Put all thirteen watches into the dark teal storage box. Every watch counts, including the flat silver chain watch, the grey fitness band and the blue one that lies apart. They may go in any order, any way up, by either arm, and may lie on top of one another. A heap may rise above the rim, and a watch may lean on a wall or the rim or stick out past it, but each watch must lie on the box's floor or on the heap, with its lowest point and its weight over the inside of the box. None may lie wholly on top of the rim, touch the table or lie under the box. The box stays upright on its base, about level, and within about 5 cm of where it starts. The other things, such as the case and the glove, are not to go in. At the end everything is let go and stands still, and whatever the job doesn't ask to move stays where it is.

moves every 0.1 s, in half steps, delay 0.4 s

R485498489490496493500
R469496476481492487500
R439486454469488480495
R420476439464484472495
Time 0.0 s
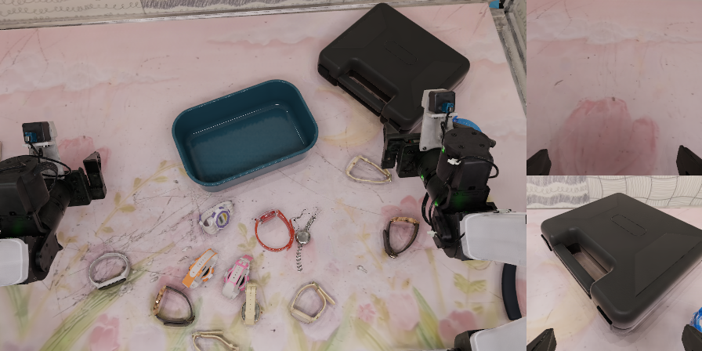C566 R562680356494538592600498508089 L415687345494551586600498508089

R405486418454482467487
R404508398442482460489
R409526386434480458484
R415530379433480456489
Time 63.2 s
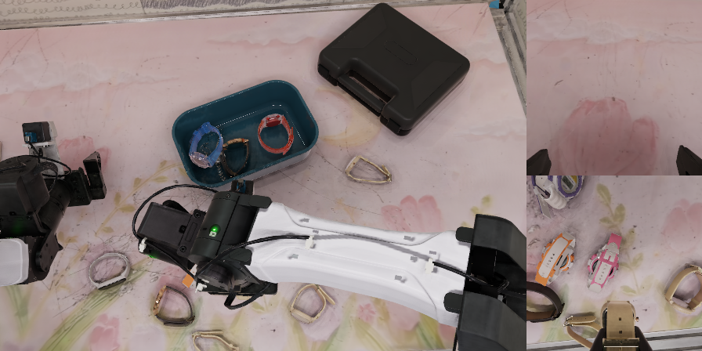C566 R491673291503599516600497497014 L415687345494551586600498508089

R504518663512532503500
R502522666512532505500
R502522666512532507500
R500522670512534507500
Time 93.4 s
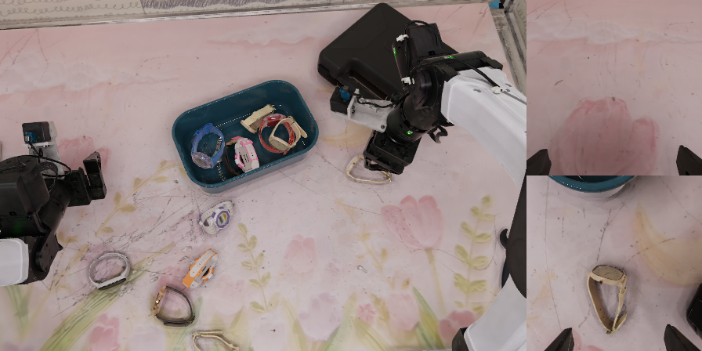C566 R546681344475596516540495592064 L415687345494551586600498508089

R495550490496502496500
R497542486494500496500
R501532484494500496495
R503524482494500496495
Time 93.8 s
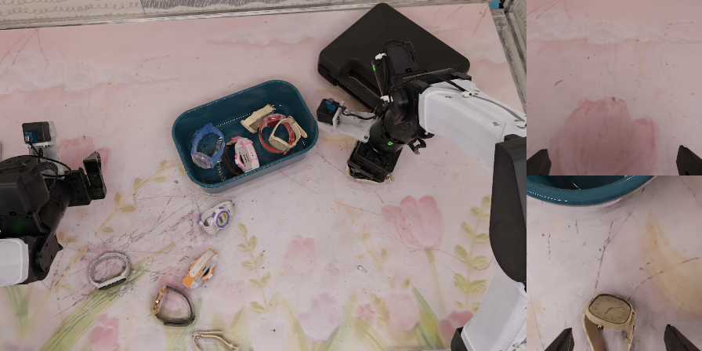C566 R542692345475596515542497591064 L415687345494551586600498508089

R503520482494500496492
R503520482494500496492
R505520482494500494492
R503520482494500496492
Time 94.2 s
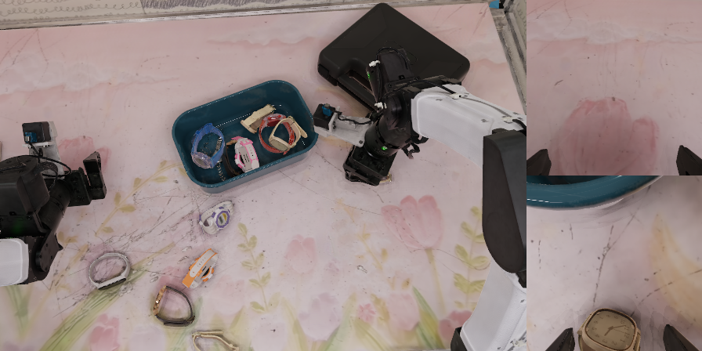C566 R541697346475596515542497591061 L415687345494551586600498508089

R505518484494500496492
R505512490496500496492
R502504496498500498492
R500500498500500498492
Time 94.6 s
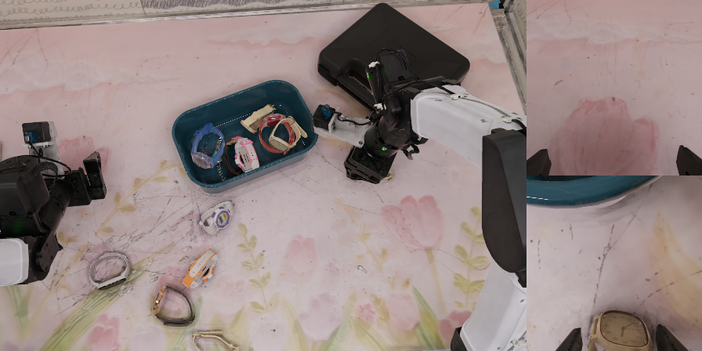C566 R541697345475596514542497591050 L415687345494551586600498508089

R502500498500500498495
R500500500500500500495
R505478482492500498506
R510458467484500495500
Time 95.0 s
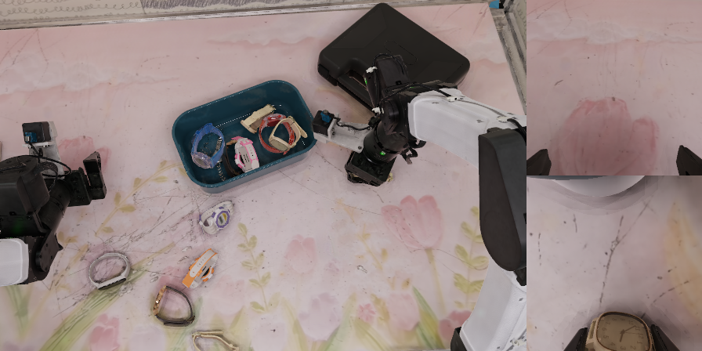C566 R541699344477596513542498591043 L415687345494551586600498508089

R500416474486500495500
R485376489492500498500
R464370526510500505500
R453384541518502507500
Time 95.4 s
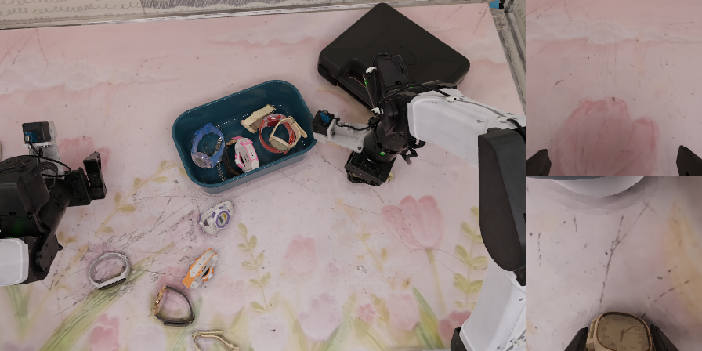C566 R541699343477597512542499591042 L415687345494551586600498508089

R470430524512502505500
R486460507
R498474500
R502476502
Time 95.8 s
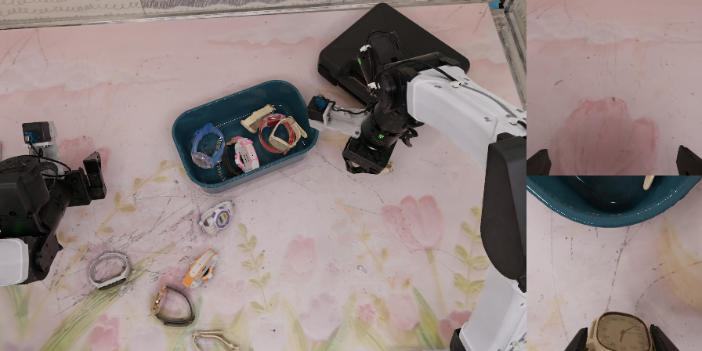C566 R538686344479597509542500591042 L415687345494551586600498508089

R500476504
R500474506
R498476508
R498478508506500502500
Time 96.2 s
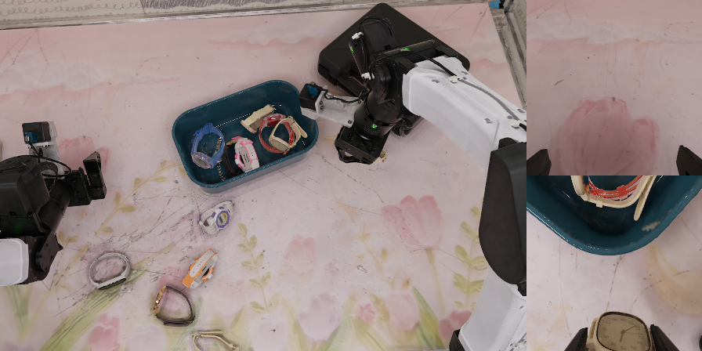C566 R536683345478597511542499591042 L415687345494551586600498508089

R498482506
R500488502
R500492502
hold
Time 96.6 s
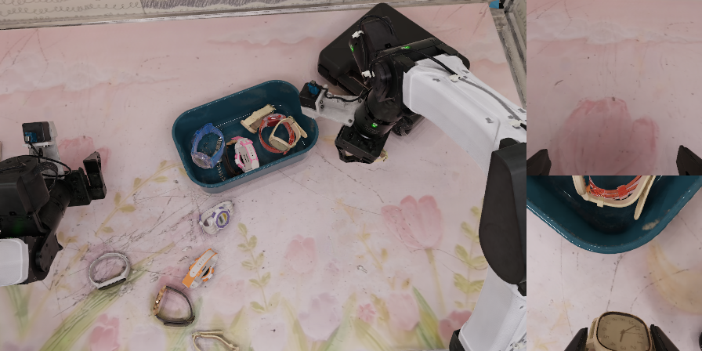C566 R536682346478597511542499591042 L415687345494551586600498508089

hold
hold
hold
R483498509500504502500
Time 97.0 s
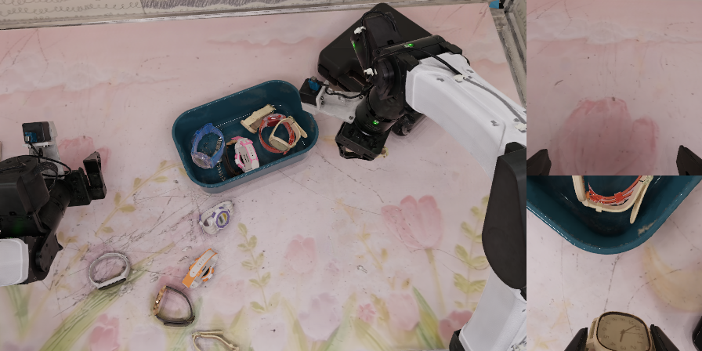C566 R535680346478597513542498591042 L415687345494551586600498508089

R467494516502508502500
R432488532502512504500
R405494538500514502500
R381508549498518502500
R375520550494522500500
R377528553494526498500
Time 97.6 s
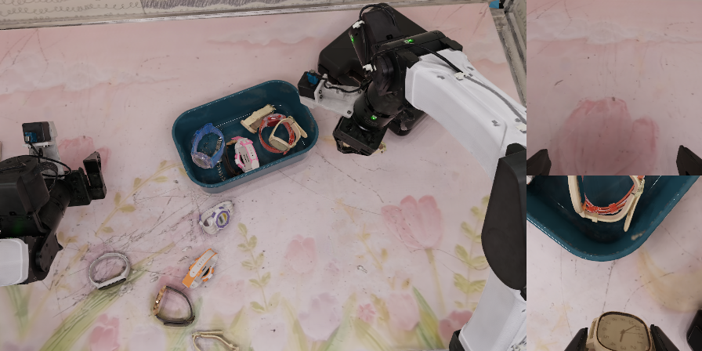C566 R533676348476596516544496590042 L415687345494551586600498508089

R378532555494528498500
R397546546494528498500
R412562537494526498500
R445582521492522494500
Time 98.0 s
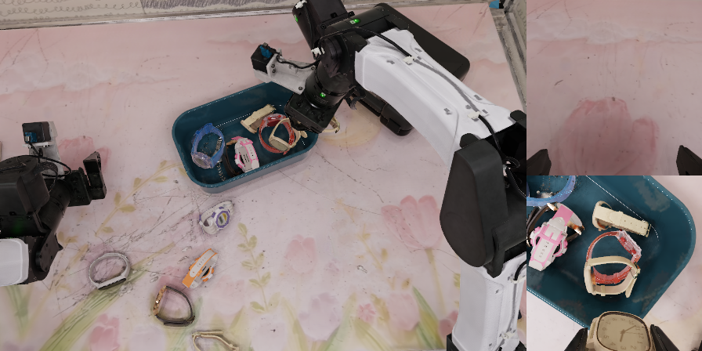C566 R512672357473594521549495587042 L415687345494551586600498508089

R465594516492518494500
R483588509492512494500
R489576511498508496500
R491556509500504496514
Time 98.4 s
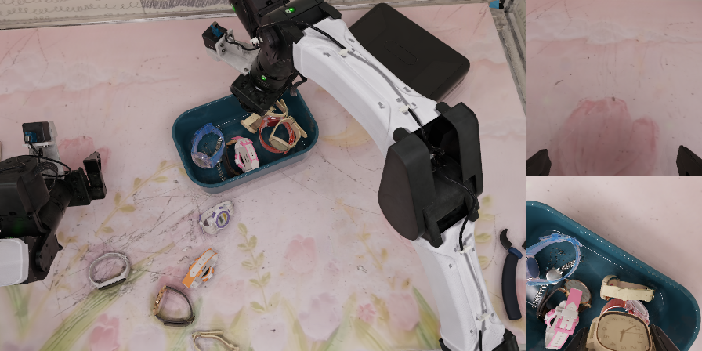C566 R495673365472593525556495582042 L415687345494551586600498508089

R494548508500504496513
R496544504498502496508
R496544502
R496544502
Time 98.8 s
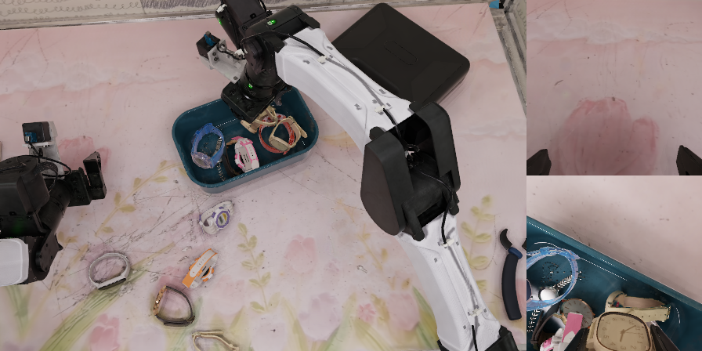C566 R491681366475594524562496579044 L415687345494551586600498508089

R496544500
R498542500
R498532498
R500518498
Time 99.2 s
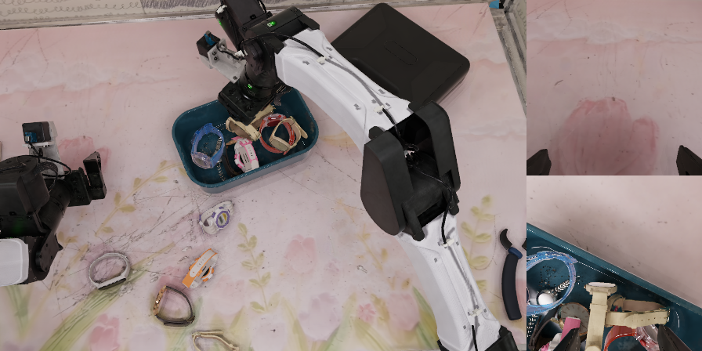C566 R491682367475594524562496578054 L415687345494551586600498508089

R500504498
hold
hold
hold
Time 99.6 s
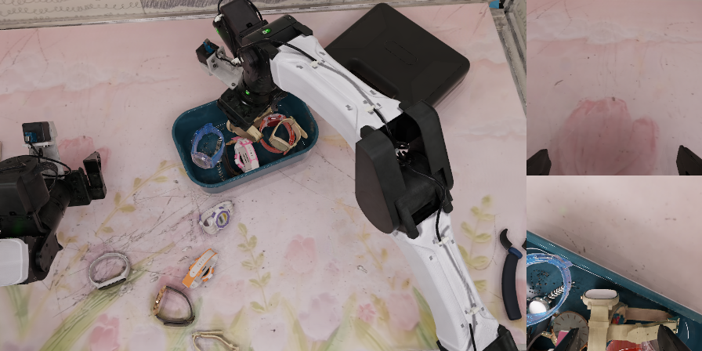C566 R490687367477594523562496578054 L415687345494551586600498508089

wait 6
R500478502504500502500 L517492487490504505500
R498460504508500504500 L532486474477510509500
R500424502511500509500 L565470448465516516495
R500386500517500513500 L586460429455520519495
R545382479513506511500 L606474398441524522487
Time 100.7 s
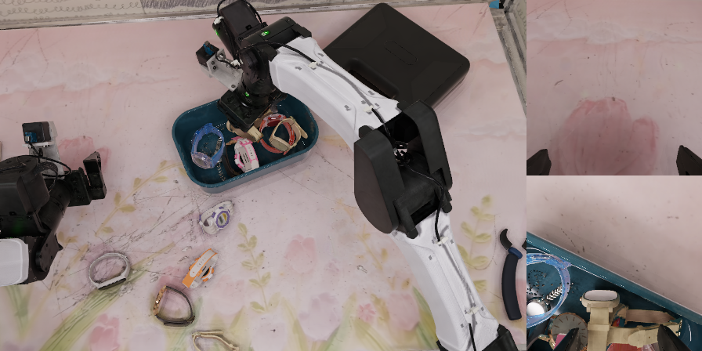C566 R490688367477595523562496578054 L415687345494551586600498508089

R593396458508514504500 L606496376428524526490
R635430448500526500506 L601518358420526529485
R651450461500536498506 L593528349418526531490
R654464469504544500511 L591528347420528529485
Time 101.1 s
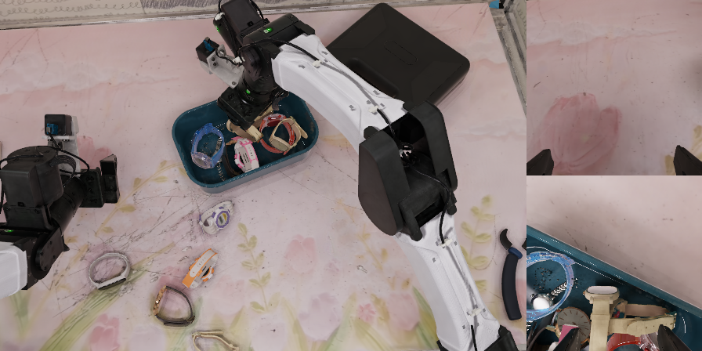C566 R490685366476594524562496578054 L425680341500558582600503498085

R650466469506548500508 L589530351424528527490
R644464465512550505511 L581536361428526524485
R642460469516554507508 L574536368435526518490
R646462469520554507511 L552530395443522513492
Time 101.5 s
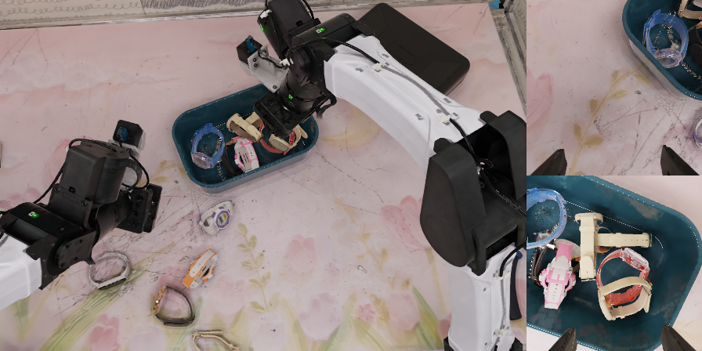C566 R510673355480595525571496570061 L452675324510581558595509472064

R646462469520554507508 L537522418449520509500
R636466472520552507511 L513512447464512506500
R624470474518548507508 L500506466476506507500
R591476484518540507505 L491502475486504505500
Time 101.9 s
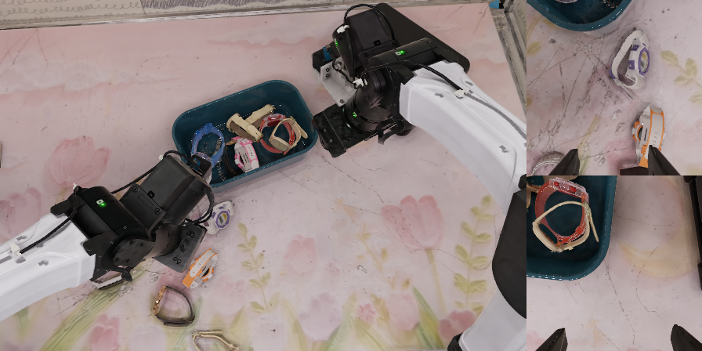C566 R535671346488595529587496550075 L469679306510595529587506451047

R567480490516534507500 L491500481490502505500
R534484502512522505500 L491500485492502506500
R515484509510512503500 L491500487494502506500
R507486510508506502500 L493500490494502506500
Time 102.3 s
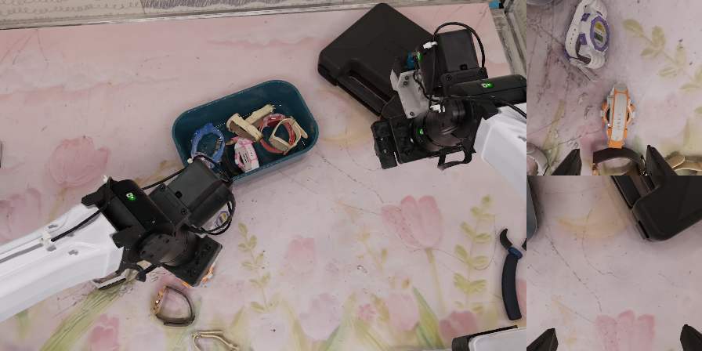C566 R554668340494593537596496527087 L473681300510598515584499446045

R507486510508504500500 L496502494
R507486508508504500500 L498502496
R506486508508502500500
R506488506506502500500
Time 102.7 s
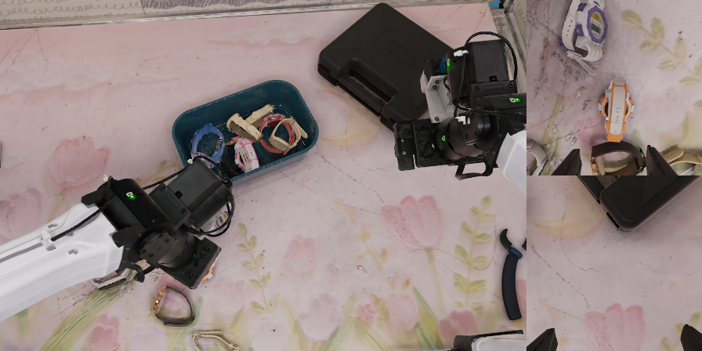C566 R562667338497591541599497513088 L473680299509599512584499446045

R506492504
R504496502
hold
hold
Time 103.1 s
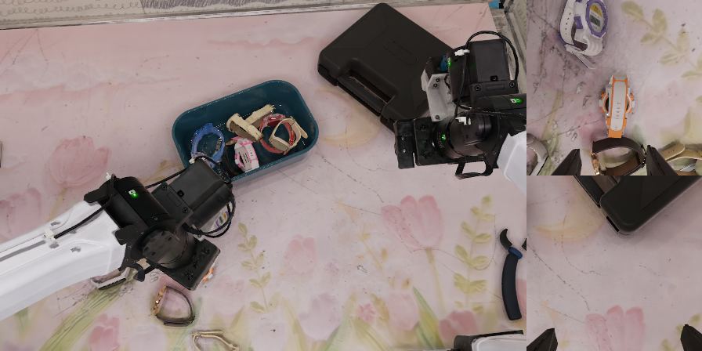C566 R562666339497591542599498513088 L472681298508599510584499445045

hold
L515512513504502496500
L529522524508506493500
L530546526508508493500
L525564524506510492500
L509572511502508498500
L500570504500504500500
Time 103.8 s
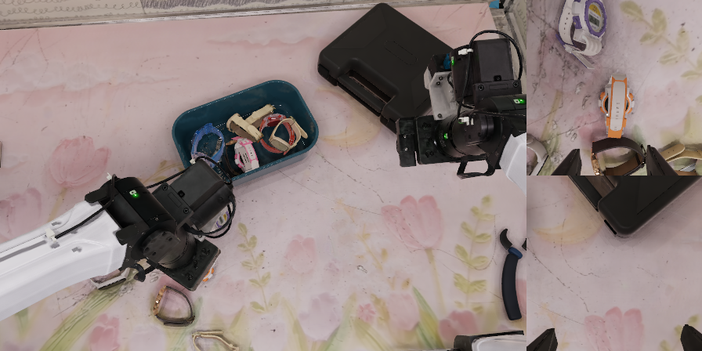C566 R563666339497590543599497512088 L473681298508599510583499445045

L496552500498502502500
L490540497498500502500
L492524498498500502495
L490518495498498502495
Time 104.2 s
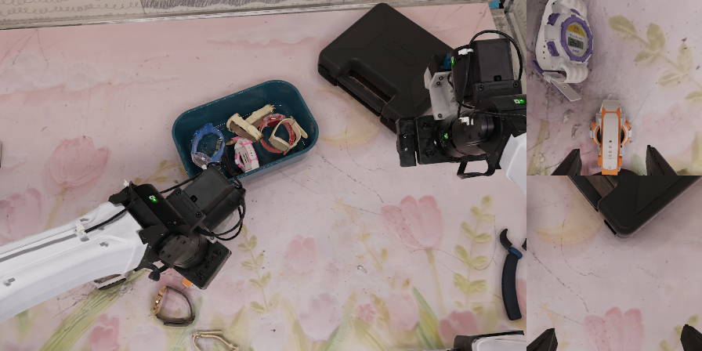C566 R563666339497590543599497512088 L476690301510599511581499441045

L492514496498498502492
L490512495498498502492
L490512495498498502492
L490512497498498502492
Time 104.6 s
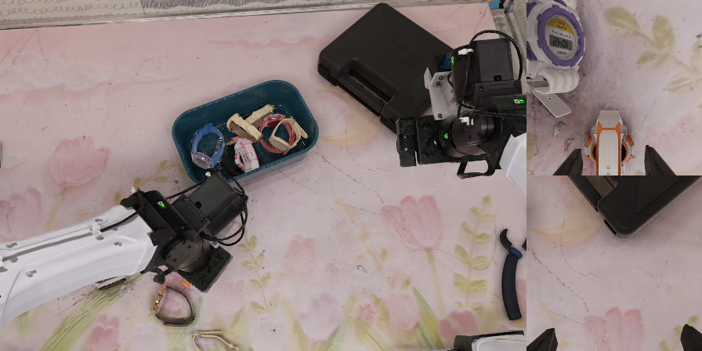C566 R563666339497590543599497512088 L476694300509599510580499440042

L490512495498498502492
L494508498498498502492
L496504500500498500492
L498500502500498500492
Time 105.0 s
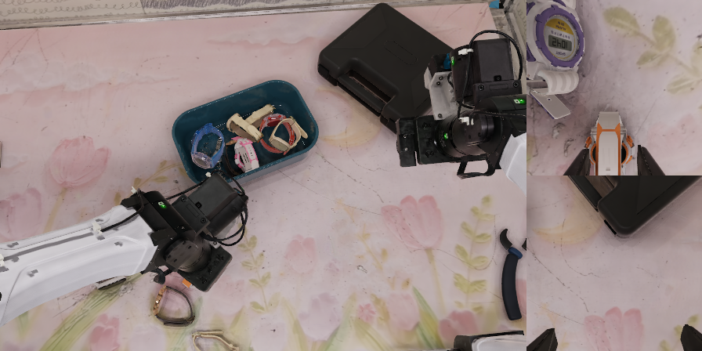C566 R563666339497590543599497512088 L476695300509599510580499440031

L498500502500500500492
L498498502500500500492
L498498502500500500492
L498498500500500500493
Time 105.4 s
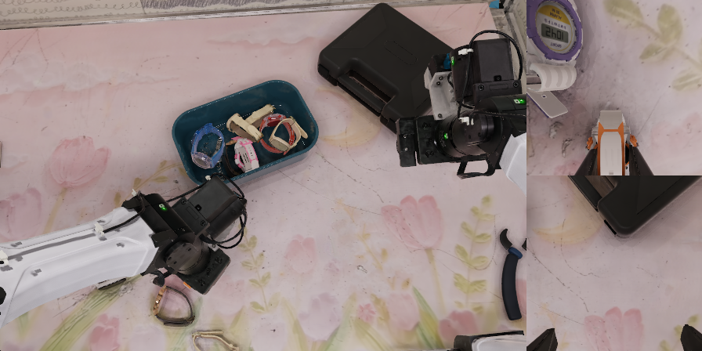C566 R563666339497590543599497512088 L475696300508599510580499440020

L498498500500500500493
L500498500500500500495
L500498500500500500506
L485478487496500506500
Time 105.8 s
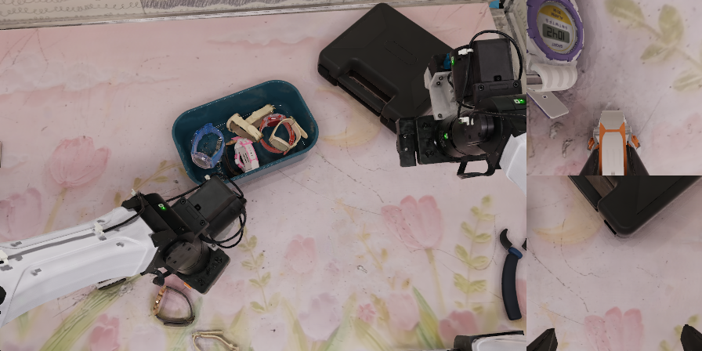C566 R563666339497590543599497512088 L475696300508599509580499440016

L471456476489500511500
L479418491491500509500
L493380514
L515384545506500494500
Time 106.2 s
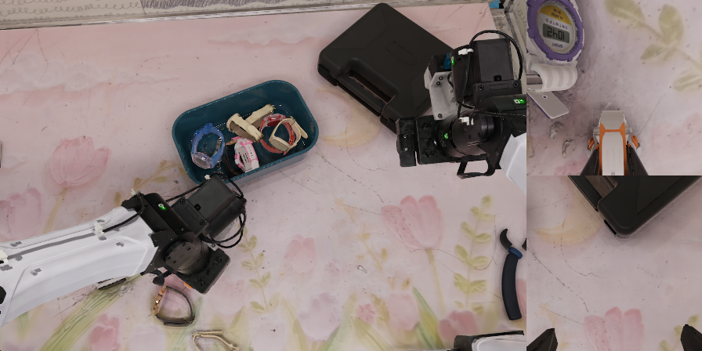C566 R563666339497590543599497512088 L475696300509599509580499440015

L523408555511502489500
L508450533506502494500
L503476510
L502488498
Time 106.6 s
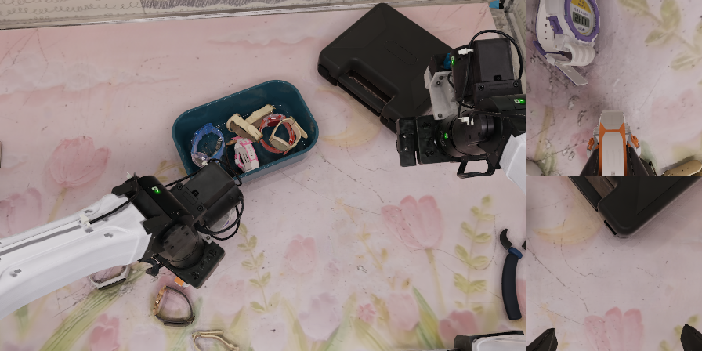C566 R563666339497590544599497512088 L474686301505600506581500441015

L506488500
L508488502
L508488502
L508490502
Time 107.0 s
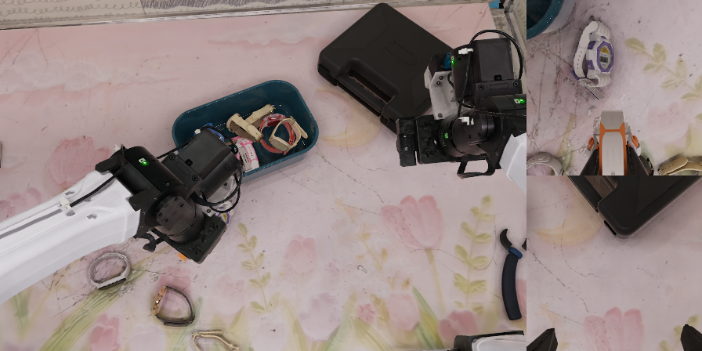C566 R563666339497590544599497512088 L475679306508599510581499442015

L508492502
L504494500
L504496500
hold
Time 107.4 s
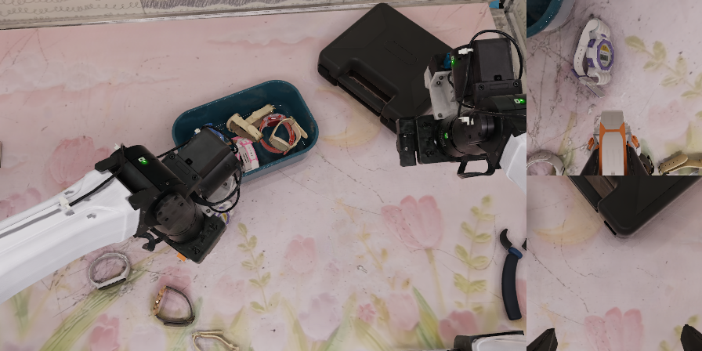C566 R563666339497590544599497512088 L475678306508599510581499441015

hold
L501496518500502500500
L502492536
L504488572500506500500
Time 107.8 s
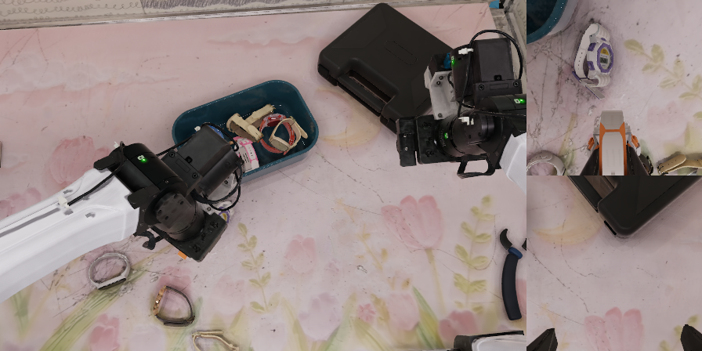C566 R563666339497590544599497512088 L475677307509599510581499441015

L498490602500506500500
L494494626498508502500
L494496636498510502500
L496502636498514502500
L496510630496514504500
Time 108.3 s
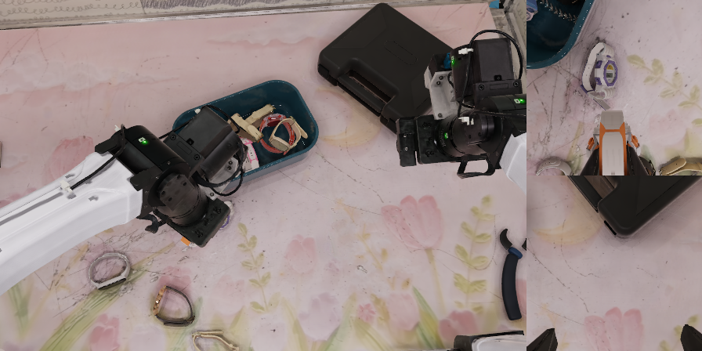C566 R563666339497590544599497512088 L477674314510599511580499440015

L495524612494514504500
L492538596494514504500
L490556560492512504500
L490566535492508504500
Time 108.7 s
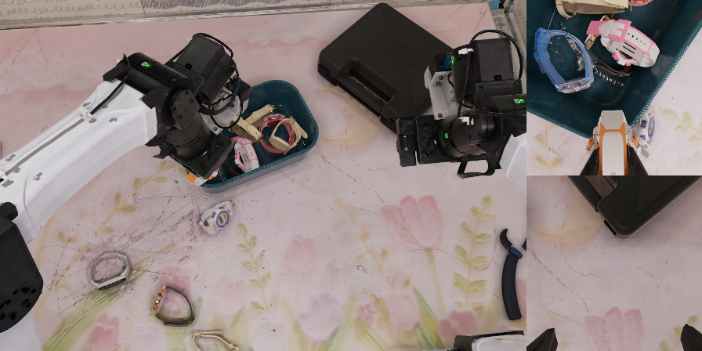C566 R563666339497590544599497512088 L478672339511598513579499438015

L493562514492506504500
L498554508496504502500
L500536508498502500514
L498530506498500498513
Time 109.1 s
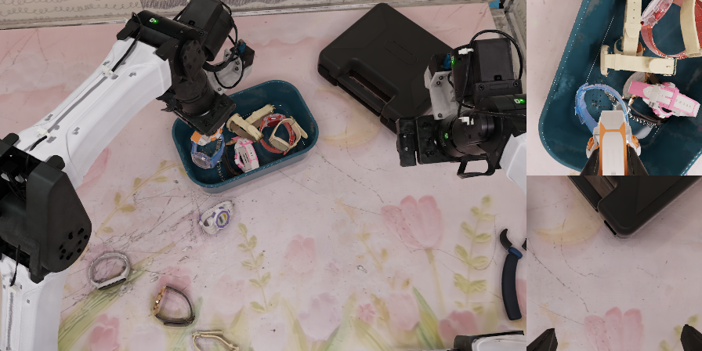C566 R563666339497590544599497512088 L477676355511598513576500434015

L498526502496500500508
L496526500
L494526500
L494526500
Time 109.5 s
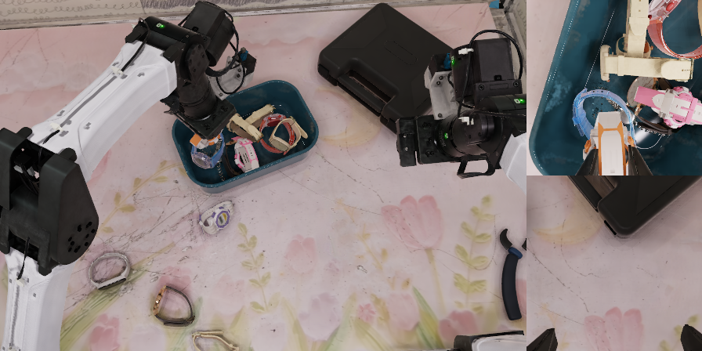C566 R563666339497590544599497512088 L477681356511599511574500433024

L494526500
L496520498
L498510498
hold
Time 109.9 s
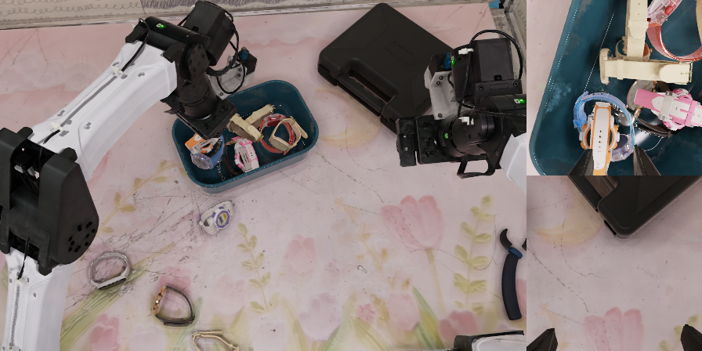C566 R563666339497590544599497512088 L478681356511599511574500432028

hold
hold
L502478502506500496500
L504458506510500495500
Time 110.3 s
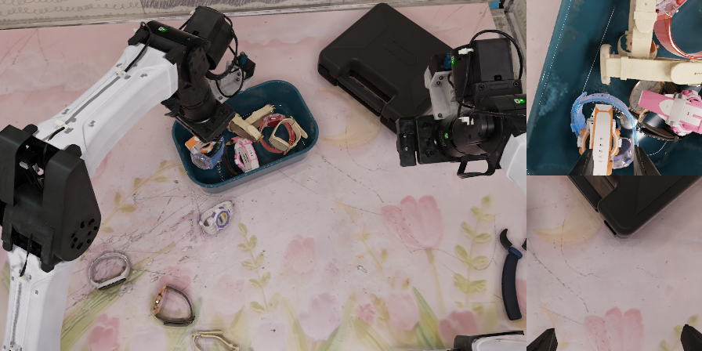C566 R563666339497590544599497512088 L477684356510599509574499433028

L496422494514500493500
L491382485521498491500
L458384439514506493500
L428402399506512498500
L402440368498522504514
L396464365494528506514
